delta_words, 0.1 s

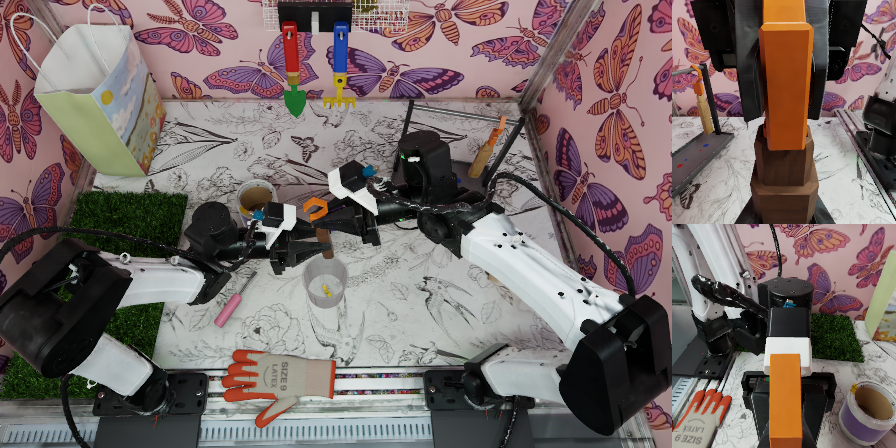R -18 568 315, -97 23 -10, -10 -1 99, 10. L -11 643 317, 100 -3 6, 6 2 -100, 26. Camera 849, 1 88 48, 100 -2 0

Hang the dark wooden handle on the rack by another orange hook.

R left 2 up 4 away 8 tipaway 2 cw 1 close 10 L away 7 ccw 1 close 11
